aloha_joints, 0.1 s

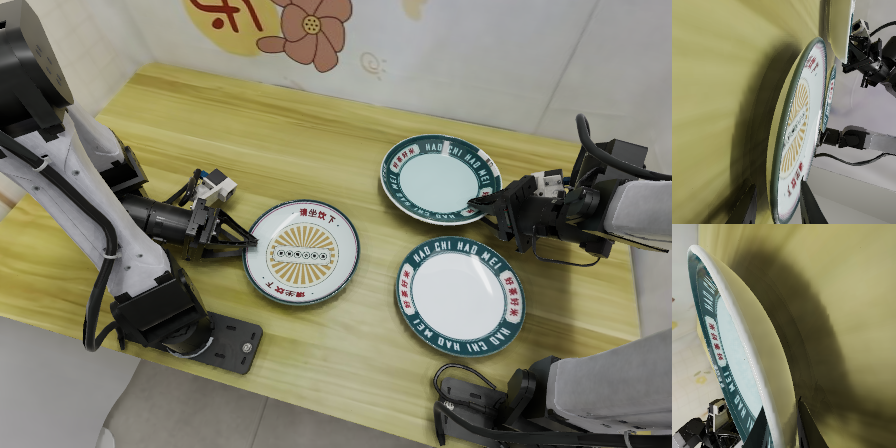R joints -7 91 34 -8 -44 38, 306 -150 35, 40 65 -65, -38 -52 -76, 18. L joints 45 111 35 -68 48 61, 145 198 27, 15 -91 -40, 8 -39 92, 29. Camera -79 -13 551, 49 14 -86, 26 -97 0
[0.791, 1.937, 0.607, -1.185, 0.844, 1.064, 0.32, -0.130, 1.581, 0.598, -0.147, -0.766, 0.664, 0.20]

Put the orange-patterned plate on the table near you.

[0.789, 1.928, 0.610, -1.195, 0.846, 1.061, 0.33, -0.126, 1.584, 0.602, -0.159, -0.771, 0.663, 0.00]
